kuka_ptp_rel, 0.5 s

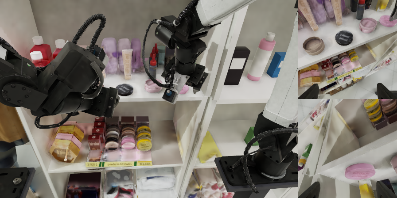R joints 33 96 55 -38 19 -113, 297 -184 50, 33 -17 -93, 58 81 6, 78. L joints -71 72 22 6 -38 -29, 193 65 93, 77 -35 -54, -42 -91 -1, 79. Camera -256 4 421, 79 -11 -60, -10 -99 5

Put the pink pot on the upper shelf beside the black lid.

R: PTP_REL {A1 0.09, A2 -12.43, A3 -8.65, A4 -5.83, A5 1.21, A6 6.30}
R: GRIP(79.0)
L: GRIP(79.7)
